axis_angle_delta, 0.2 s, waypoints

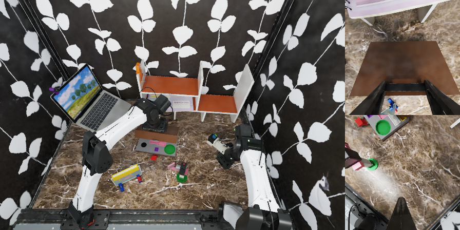R 226 -284 153, 29 29 -91, 71 -71 0, 0. L 396 9 149, 33 -5 -94, -16 -99 0, 76. Camera -131 -64 882, 65 -1 -76, 0 -100 2

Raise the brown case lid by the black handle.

right position: 0.0 0.0 0.0; rotation: 0.94 0.31 0.15 0.1
left position: 2.5 0.2 1.8; rotation: -0.11 -0.97 0.21 5.3; gripper: 7.1
